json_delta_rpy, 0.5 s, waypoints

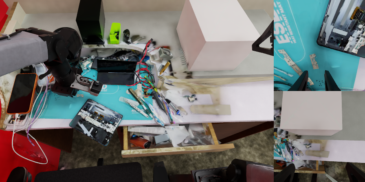R 277 -358 315, 52 -1 -86, -1 -100 0, 92. L 340 179 42, 0 1 -100, -96 29 0, 31. Camera 48 1 556, 48 -9 -87, -10 -99 5

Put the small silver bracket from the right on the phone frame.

{"right": {"position": {"x": 0.0, "y": 0.1, "z": 0.2}}, "left": {"position": {"x": 6.6, "y": 5.3, "z": 0.0}, "rotation": {"roll": 0.4, "pitch": 0.5, "yaw": 10.4}}}
